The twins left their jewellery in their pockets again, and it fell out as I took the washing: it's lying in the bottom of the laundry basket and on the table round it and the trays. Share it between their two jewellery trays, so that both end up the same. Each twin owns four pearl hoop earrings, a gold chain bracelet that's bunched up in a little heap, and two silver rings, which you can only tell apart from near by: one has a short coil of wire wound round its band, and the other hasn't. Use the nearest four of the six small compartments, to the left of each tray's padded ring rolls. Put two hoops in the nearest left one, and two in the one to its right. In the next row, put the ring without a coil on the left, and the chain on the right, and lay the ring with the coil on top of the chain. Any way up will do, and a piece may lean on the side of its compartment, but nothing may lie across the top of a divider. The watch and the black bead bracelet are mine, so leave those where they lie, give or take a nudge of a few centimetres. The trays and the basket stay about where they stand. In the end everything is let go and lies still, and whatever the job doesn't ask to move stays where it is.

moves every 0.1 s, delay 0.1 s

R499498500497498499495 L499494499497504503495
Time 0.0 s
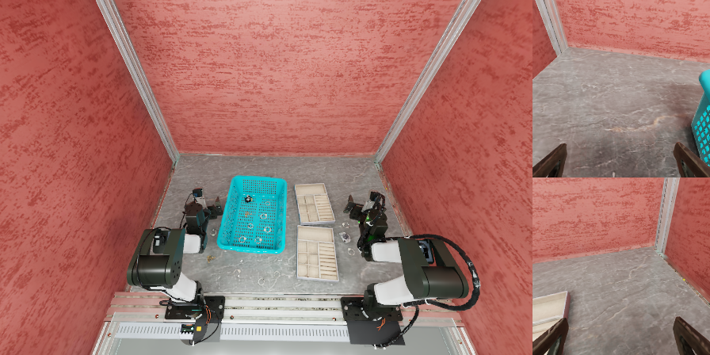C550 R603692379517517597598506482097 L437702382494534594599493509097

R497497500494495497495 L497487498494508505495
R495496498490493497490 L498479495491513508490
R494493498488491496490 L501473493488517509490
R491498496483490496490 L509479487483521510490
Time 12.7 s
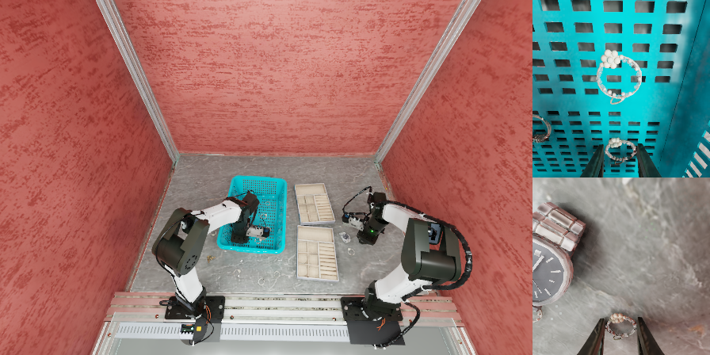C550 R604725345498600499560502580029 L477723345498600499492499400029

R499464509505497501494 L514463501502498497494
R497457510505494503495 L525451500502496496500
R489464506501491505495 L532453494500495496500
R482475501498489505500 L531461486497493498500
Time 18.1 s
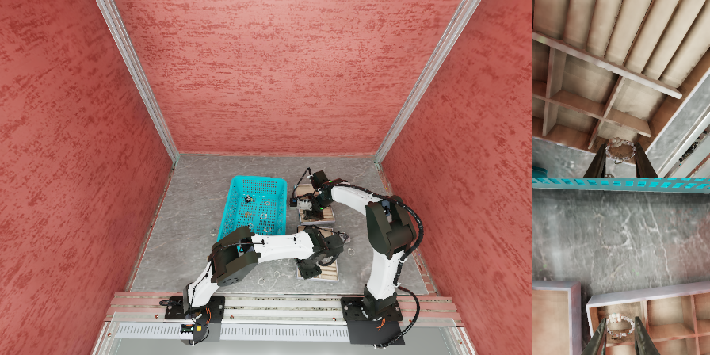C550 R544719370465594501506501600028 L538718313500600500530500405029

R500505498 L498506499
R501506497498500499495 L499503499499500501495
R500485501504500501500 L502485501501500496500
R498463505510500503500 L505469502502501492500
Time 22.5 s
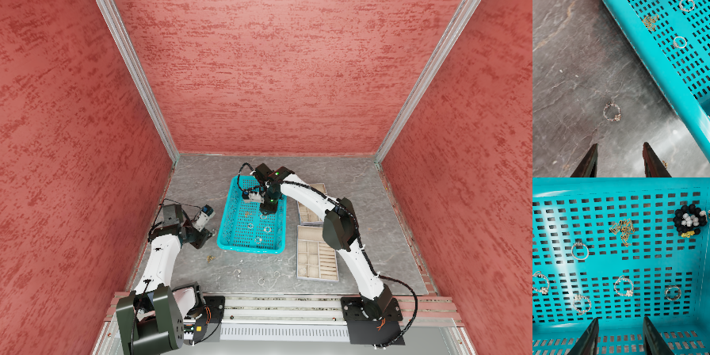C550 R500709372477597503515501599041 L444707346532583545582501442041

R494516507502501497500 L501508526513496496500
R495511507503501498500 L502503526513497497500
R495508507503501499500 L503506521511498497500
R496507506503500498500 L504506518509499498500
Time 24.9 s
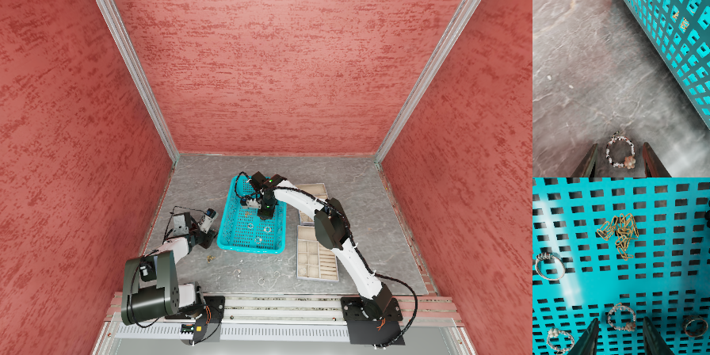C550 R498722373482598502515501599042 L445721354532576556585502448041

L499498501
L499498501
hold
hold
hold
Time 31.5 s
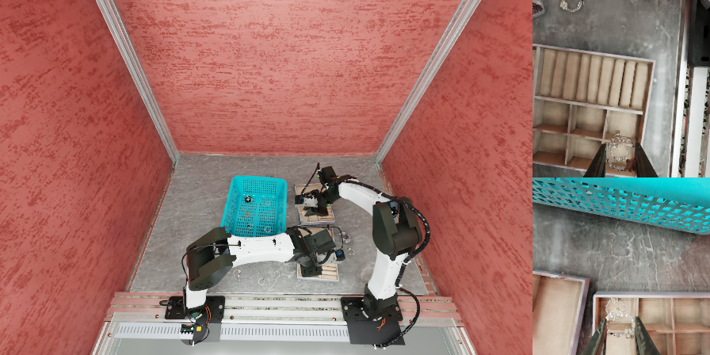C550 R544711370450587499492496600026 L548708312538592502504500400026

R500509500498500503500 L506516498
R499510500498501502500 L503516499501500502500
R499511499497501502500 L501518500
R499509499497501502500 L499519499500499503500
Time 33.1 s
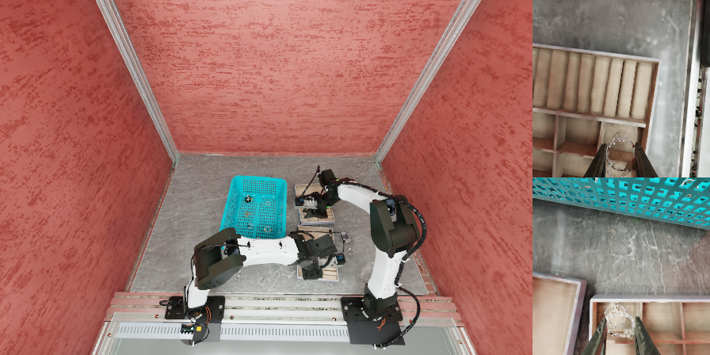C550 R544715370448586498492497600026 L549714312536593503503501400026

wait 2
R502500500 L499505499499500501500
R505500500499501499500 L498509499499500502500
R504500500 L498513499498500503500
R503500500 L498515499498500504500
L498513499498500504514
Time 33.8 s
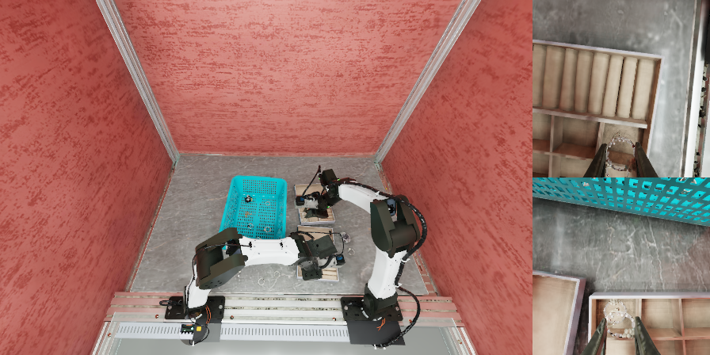C550 R545715370448586498493498600026 L549717312535594502503501400027

L499509499
L500504499
L500503499499500501494
R501503499 L502488500500500497495
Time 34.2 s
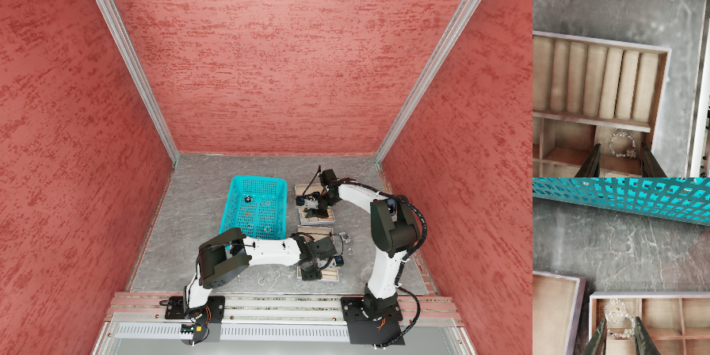C550 R545715370448586498493498600026 L548719312533595502503501400036

R501506499498500499500 L504473501501500494495
R501509498 L506460502502500490500
R501511497497500499500 L494453504503496491500
R501512497497500499500 L480450506503493493500
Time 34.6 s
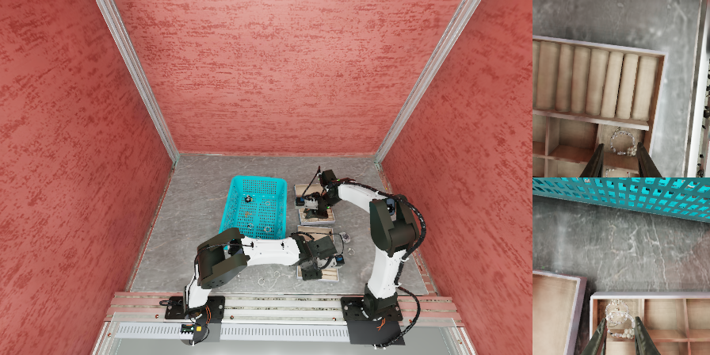C550 R545717370449586497493500600026 L549716312535594503504501400031

R501509498 L479464506502494496500
R500508498498500499514 L472471503501494498500
R500506499498500499505 L466476503500495499500
R500505499 L457474502500494500500
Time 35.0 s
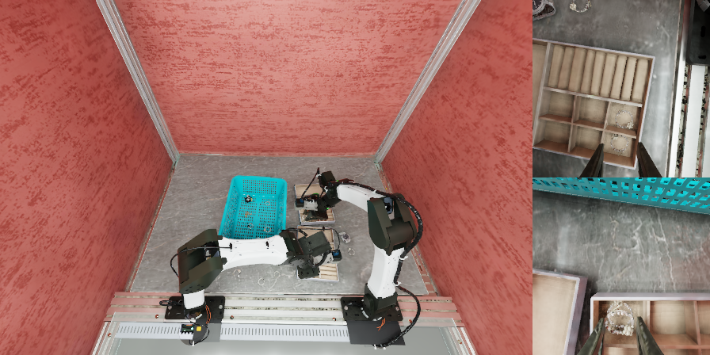C550 R545719369449586495493502600033 L543706312540591506508503400031

R500505499499500499495 L468473503501495498500
R500503499 L469472503501495497514
R500503499 L465476502501495498514
R500503499 L456477502501494499507
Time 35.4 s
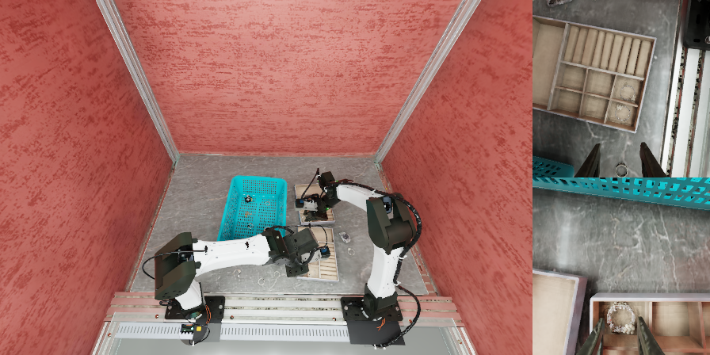C550 R545720369450586494493503600031 L533699312542590508512503401040

R500503499 L465479502501495498500
R499490502503500501500 L465480501500497497500
R499477505507500502500 L462483500500498498500
R498464508511500502500 L455483499500498498500
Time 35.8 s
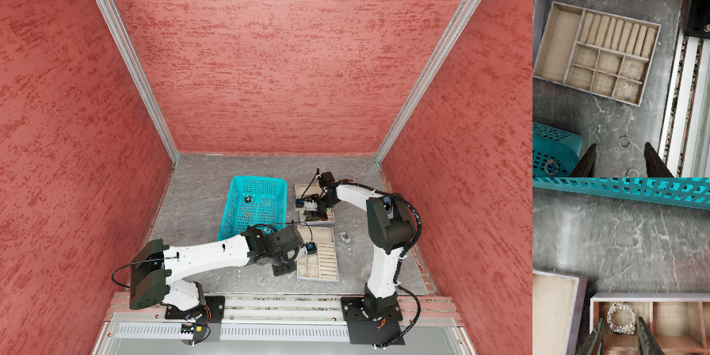C550 R545720369450586494494503600031 L522694312544589511517504402044

R498465507511500502500 L467484497
R493461505509501500500 L467486498500499497500
R488464501505502497500 L464491501499499498500
R485463500503503494500 L454492503499497498500
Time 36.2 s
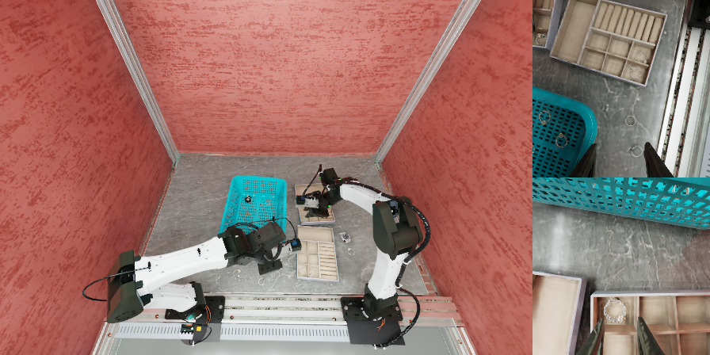C550 R544713370448586500494497600031 L512689313546588514521505402044

R486466501504502495500 L465491501
R485464499503503494500 L466491499500499498500
R483464497502504492500 L464495499500499498500
R478462496501504491500 L456496502500498498500
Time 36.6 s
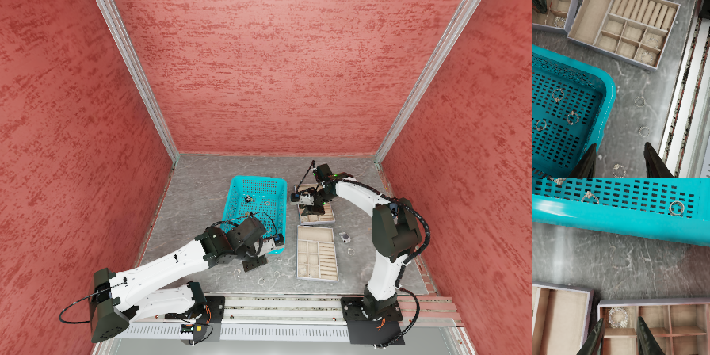C550 R539706369453588499496499600031 L500687316547587518527505404044

R482469496502503493500 L467495498
R483474494500504491511 L468496497500501498500
R482478492499505489511 L466499497499501498500
R475474494499505487507 L457500500500498497500
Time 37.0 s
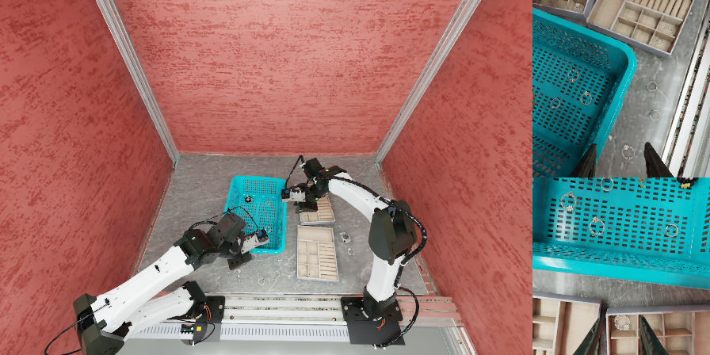C550 R531697367459591500497499600038 L488686318547585522533506406044

R480482495500504490500 L470498496500501497500
R482490492499505489500 L473500493500504497500
R484495490498506487500 L471502493500504496500
R477493492499506486500 L462504497501501496500
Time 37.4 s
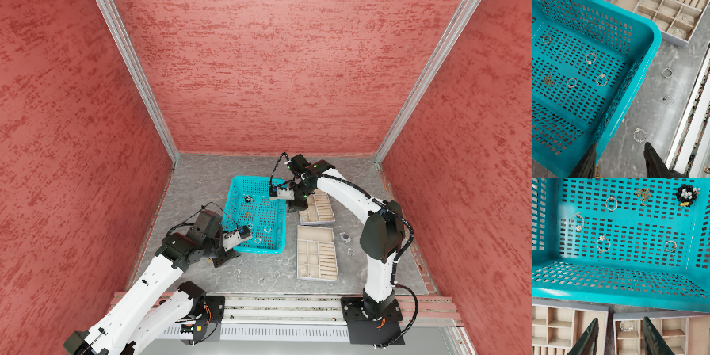C550 R523691365467594499499500600042 L476686321547584528541507409044

R481493495501504490500 L476501493501504496500
R484499493501504489500 L481504490502507495500
R486505493501505488500 L480507491502507494500
R481509495501505486500 L470512495502503494500
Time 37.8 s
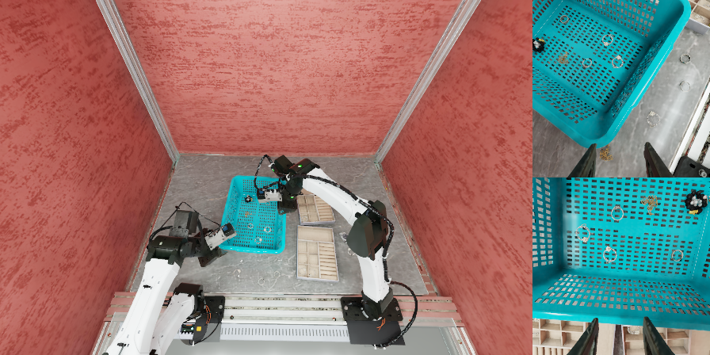C550 R515691362476597498501502600042 L463688323546583532547507412044

R485508495502504489500 L483508493502506494500
R487514493502503489500 L490512494505508494500
R491519494502504489500 L491516497507507494500
R487524496503504489500 L483522502508502494500
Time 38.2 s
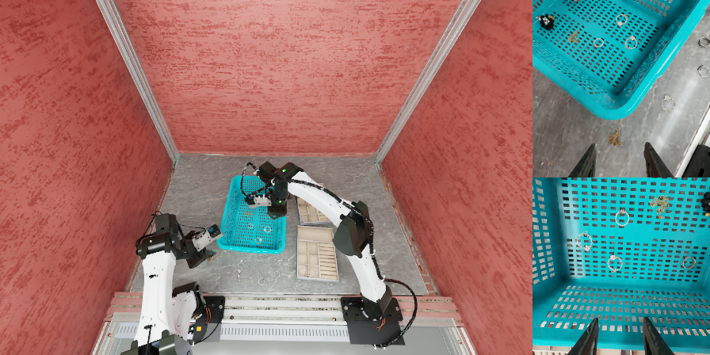C550 R508696359486599498504503600042 L453694324546582534551507414044

R489520499503503491500 L489515503508503495500
R490524499503502491500 L494516507509504496500
R492527500504502491500 L497520509510503496500
R493531501504502491500 L496525509509500495500
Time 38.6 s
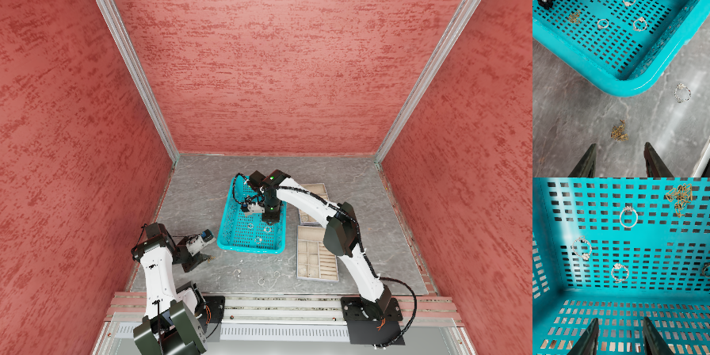C550 R505705357496600497507504600042 L447703324548580535553506415044

R492530501504501492500 L495520510509499496500
R493527502504501494500 L497516511509499497500
R495521504504501495500 L499512512509499497500
R497517505504500496500 L501510510507499496500
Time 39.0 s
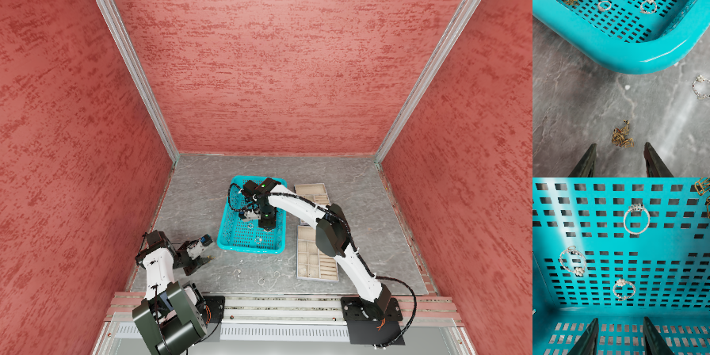C550 R504714356503600496508503600042 L445713325549579538555506416044

R498515504503500497500 L501507509506498496500
R497514503503499497500 L501505508506498496500
R497513502503499497500 L502503507505498496500
R497512502503499497500 L502501506504498495500
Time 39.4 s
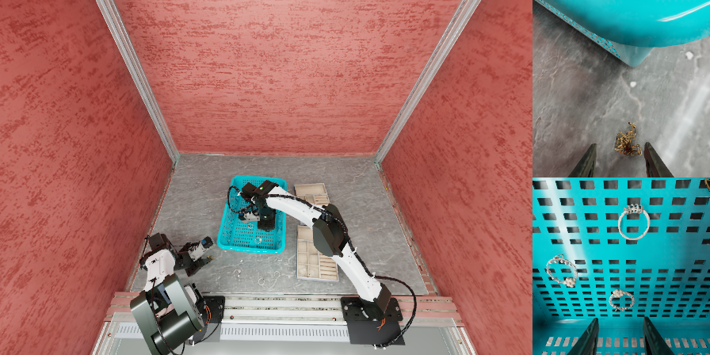C550 R503718356505600497509503600042 L445718326548578540555509417044

R498510502502498498500 L503501505504499495500
R499508503502498499500 L504501503503500495500
R499507503502498499500 L505502502503501496500
R499507503502498499500 L505499502503501496500
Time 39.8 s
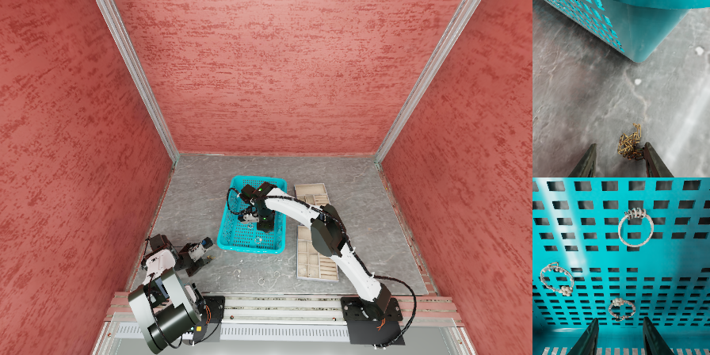C550 R503720356506600497509503600042 L444721327548577541556509417044

R499505503 L505496502503500496500
R500505503 L505494502503500496500
R500504502 L505494501503500496500
R500504502 L506494501503500496500
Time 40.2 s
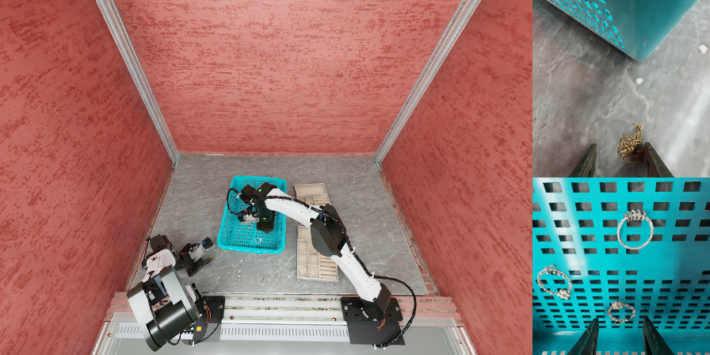C550 R503721357505600497509503600042 L444722327548577542556509418044

R500503502 L506494500502501496500
R501503502 L505495500502500496500
R501503501 L504496500501500497500
R501502500 L503497499
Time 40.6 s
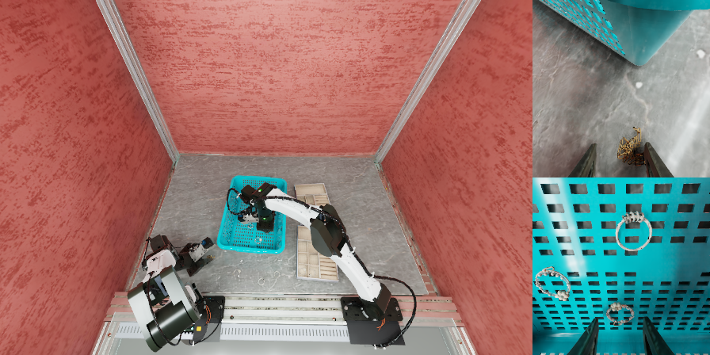C550 R503721357505600498509502600042 L445721328550575543556510418044

R500502500 L502498499
L501500498
L500500499
hold
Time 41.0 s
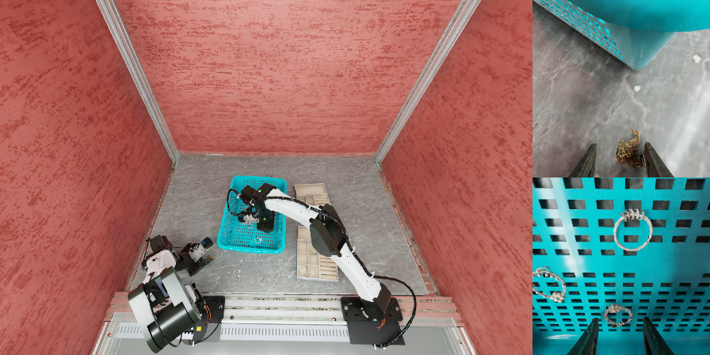C550 R503722357506600498508501600042 L445720328551574543556509418044

hold
hold
hold
R501503499499500499500 L500502500499500499500
R501508499 L501503499498500498500
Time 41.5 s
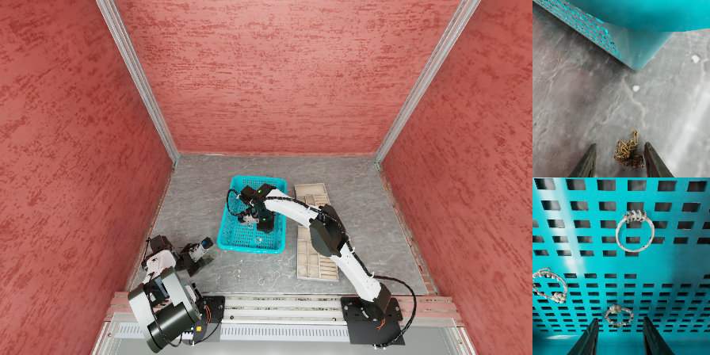C550 R503722357506600498508501600042 L446720327552574543556509418044

R503514498498500497500 L503505497496501497500
R503518497497500496500 L504506496496501496500
R504519497497500496500 L504507496495501495500
R505523496496500495500 L505506496495501495500
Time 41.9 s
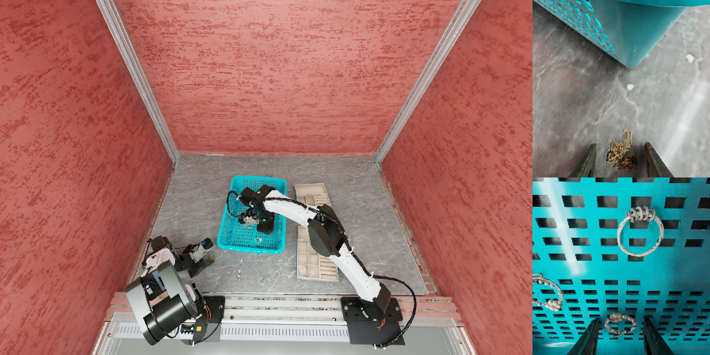C550 R503724357508600497508502600042 L447722326555574539556502417044

R505523496496500495495 L503505497497500497495
R505524496496500495495 L502505497497500499495
R505525496496500495490 L501506496497500499490
R506526496496500495490 L502507495496500499490
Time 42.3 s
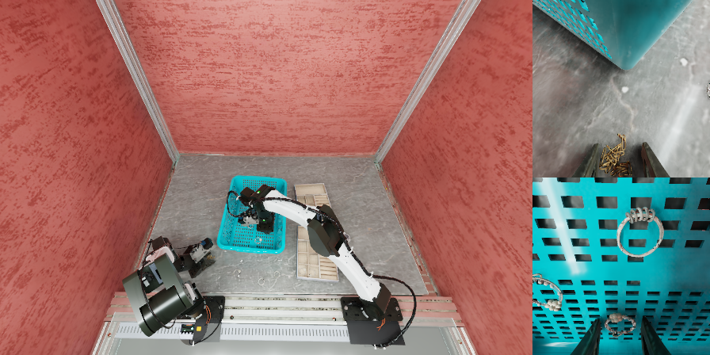C550 R503724357508600497508502600036 L448722326558572537556498417038

R503504498498500498490 L497495499499500503490
R500482500501500502492 L492484503502500507490
R499462493501501504495 L489466509501498506492
R497443485502501507500 L488453515500496503500
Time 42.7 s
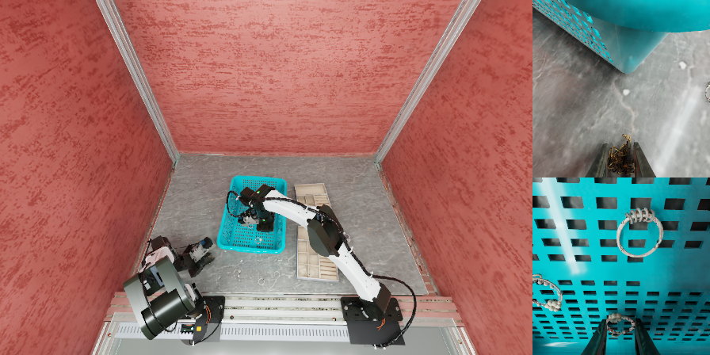C550 R503724357509600497508502600026 L447719327557572540556502417023

R497430477503502509500 L493445517496494500500
R496420473504502511500 L499443517493492498500
R502421468504503511506 L513443521492491498500
R507431465503503510500 L521446525493488498500
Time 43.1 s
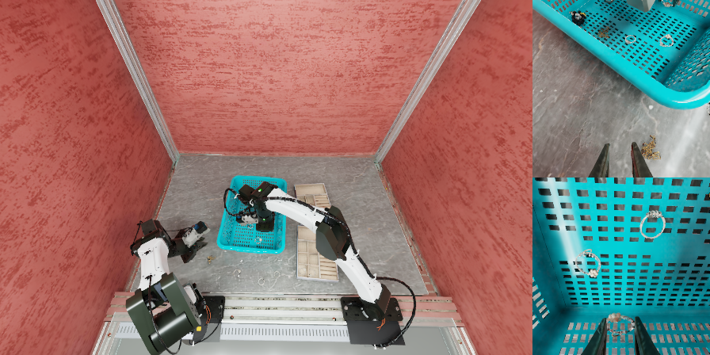C550 R502709351504600500506500600026 L444701335553572545558507419021

R512447468502504508500 L528460523493487498500
R511456473502504508500 L527471522494484497500
R509461477502504509500 L525479524495483498500
R506467484502504509500 L514482524498484500500
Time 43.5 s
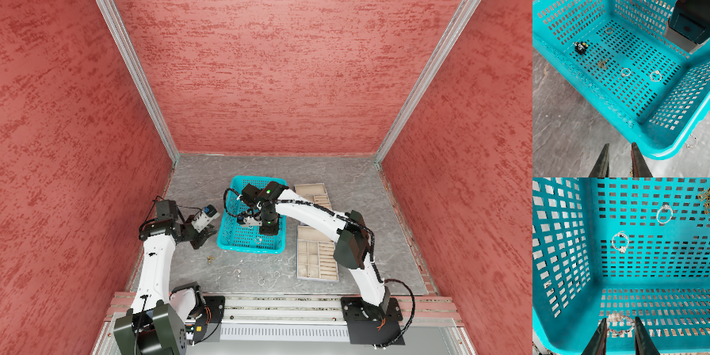C550 R505696342499600502507498600026 L456688340554573541561500420021

R507470484503503509500 L516484528501484501500
R510471482503503510500 L521487530502484501500
R514472479503503510500 L531489531503485500500
R510472483503503510500 L522489530504485500500
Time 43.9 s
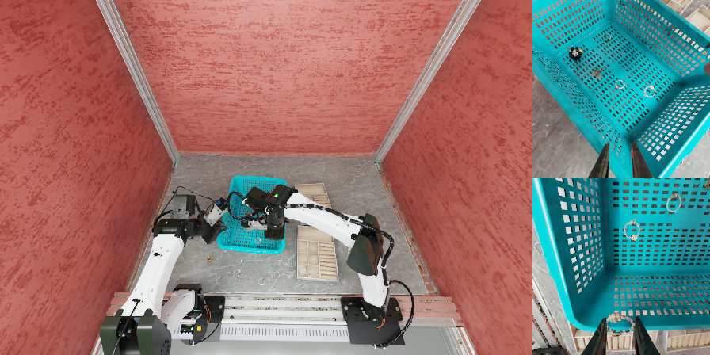C550 R509692336497600503508497600026 L466686343552575540566495425021

R510475486504503511500 L521489533505483500500
R512480486505503510500 L524488535507483500500
R518484483505503509500 L533486536508485500500
R511482487505503509500 L526484534509486499500
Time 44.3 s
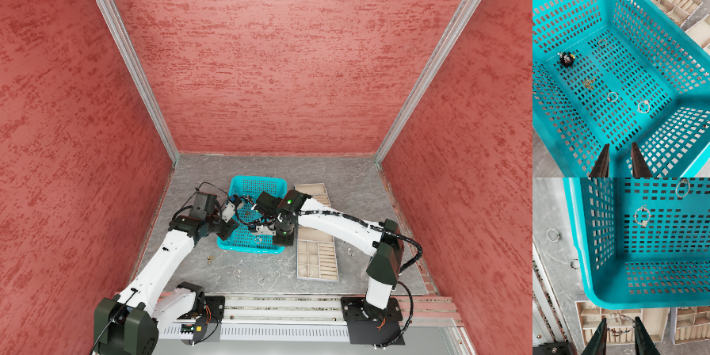C550 R515690330494600504509496600026 L476688346548578541571493429021

R511483491505504510500 L526482535509484498500
R512487492506504510500 L530482535509484498500
R517492490506504509500 L538483536509485497500
R511489493505504508500 L530483532509487497500
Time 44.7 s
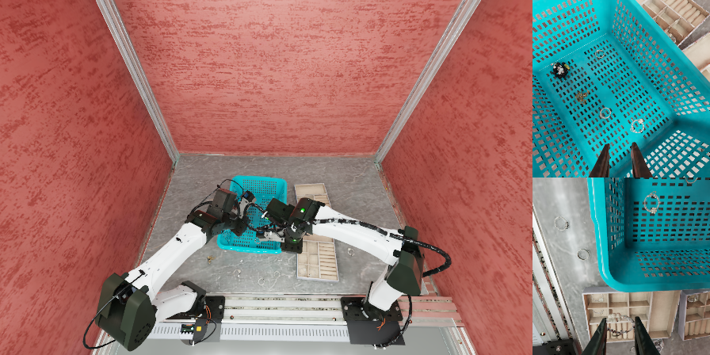C550 R521690325491599506510495599026 L487689351544579543575494434021

R508490495506504509500 L529483533509486496500
R508493496505504509500 L533482533509485496500
R513498492505504508500 L541482534509486496500
R508493495505504508500 L534484529509488496500
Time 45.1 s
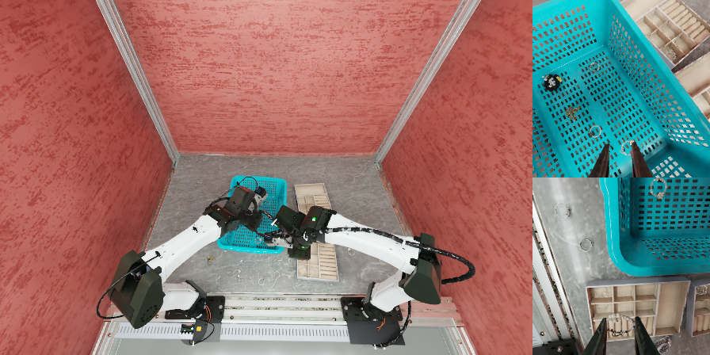C550 R527691322489599508512493599026 L497689355540579545579494440021

R506494497505504509500 L532485529508487497500
R506496497505504510500 L534486529508486497500
R510501495504505509500 L542487530507486498500
R506496498504504508500 L531489523507488497500
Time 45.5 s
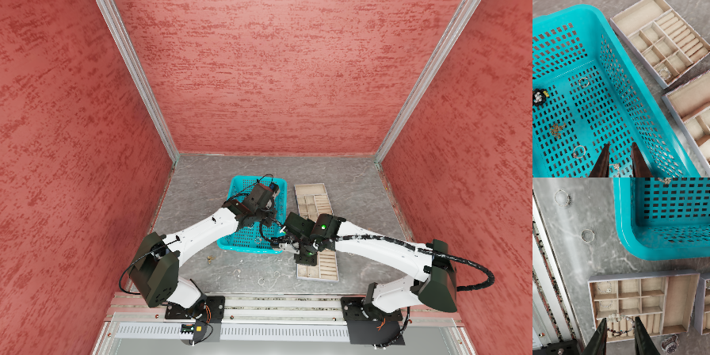C550 R531694319487599510513492599026 L509689360537579548583495444021

R503496500504504509500 L530490524507488497500
R503499500505504509500 L531491525506487497500
R507503497504505508500 L541492529506487497500
R504499499504504508500 L533494522506489498500
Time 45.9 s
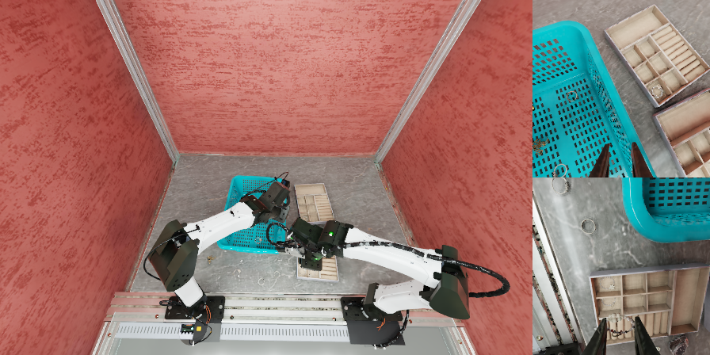C550 R535698316485598511515491598026 L520690364535579550586494450021

R502498501505504508500 L529500520505489499500
R503500501505504509500 L528503522505488499500
R506503500505505508500 L536506526505488498500
R503499501504505508500 L528506521505489499500
